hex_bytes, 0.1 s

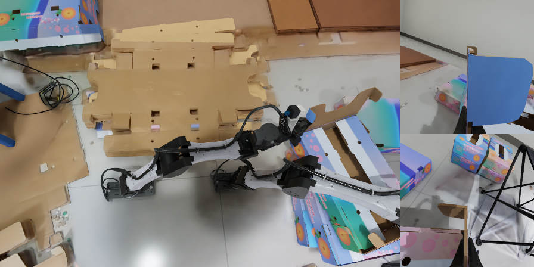R 685 641 6, 85 52 8, 30 -34 -89, 3. L 394 686 317, 91 -18 38, 31 -31 -90, 3. Camera 1017, 3 93 36, 100 -3 0

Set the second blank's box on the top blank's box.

800800800800800800FFF7FC7FB7FF800800800FFF
